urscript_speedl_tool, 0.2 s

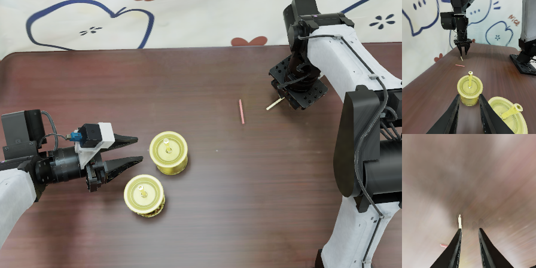R 186 793 350, 0 100 -3, 61 -2 -79, 30. L -124 705 212, 92 26 29, 30 -2 -95, 35. Camera 825, 0 95 33, 100 0 0

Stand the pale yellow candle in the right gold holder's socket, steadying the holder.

speedl(in_tool([-0.019, -0.025, 0.000, 0.00, 0.00, 0.00]), a=5) # right
rq_move(174) # right
speedl(in_tool([0.000, 0.000, 0.000, 0.00, 0.00, 0.00]), a=5) # left
rq_move(162) # left
